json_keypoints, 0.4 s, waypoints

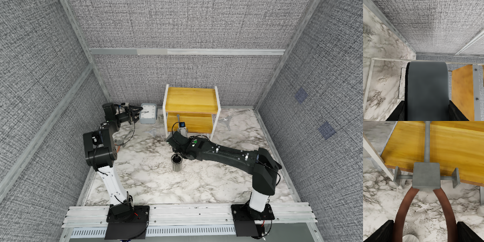R 313 39 189, 74 9 -67, 13 -99 2, 71. L 518 290 204, 56 -82 -14, 8 -11 99, 46. Camera -135 58 882, 65 -2 -76, -1 -100 1
{"right": {"points": [224.3, 29.2, 269.3, 307.1, 84.4, 188.4, 319.2, -5.5, 190.2]}, "left": {"points": [451.3, 388.1, 220.8, 520.6, 286.1, 236.8, 515.5, 293.5, 171.9]}}

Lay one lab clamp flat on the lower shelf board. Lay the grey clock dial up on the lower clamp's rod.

{"right": {"points": [230.5, 32.3, 281.6, 321.0, 68.6, 207.2, 327.2, 18.7, 207.5]}, "left": {"points": [471.0, 376.7, 240.4, 527.9, 270.7, 245.8, 528.1, 271.7, 225.9]}}
